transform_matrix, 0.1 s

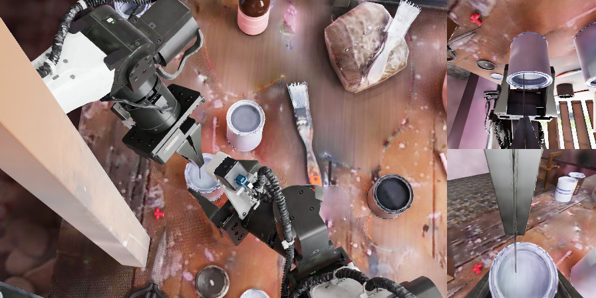R 274 63 69, 32 89 -33, 94 -34 -1, 57. L 277 82 138, -23 -57 -79, 95 -30 -6, 0. Camera 68 -33 980, 27 10 -96, 34 -94 0
right matrix: 0.120 0.940 0.320 0.274 0.305 -0.342 0.889 0.063 0.945 -0.009 -0.328 0.069; gripper: 0.057
left matrix: 0.209 0.951 -0.228 0.277 0.765 -0.304 -0.568 0.082 -0.609 -0.056 -0.791 0.138; gripper: 0.000

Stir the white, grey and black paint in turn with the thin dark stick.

right matrix: 0.120 0.940 0.319 0.274 0.305 -0.341 0.889 0.063 0.945 -0.009 -0.328 0.069; gripper: 0.045
left matrix: 0.183 0.953 -0.240 0.276 0.766 -0.291 -0.573 0.086 -0.616 -0.079 -0.784 0.182
